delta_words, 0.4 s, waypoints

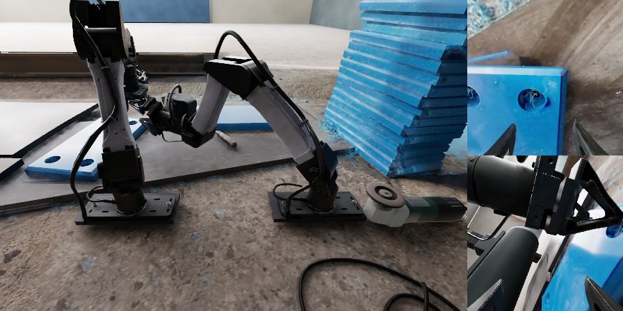R -314 306 736, -92 -11 38, 6 91 42, 80. L -367 341 837, -9 98 19, 99 11 -13, 58. Camera 427, 1 54 84, 100 -2 0

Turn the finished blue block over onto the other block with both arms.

R left 1 up 1 tipaway 0 L right 2 down 14 tipaway 0 open 1
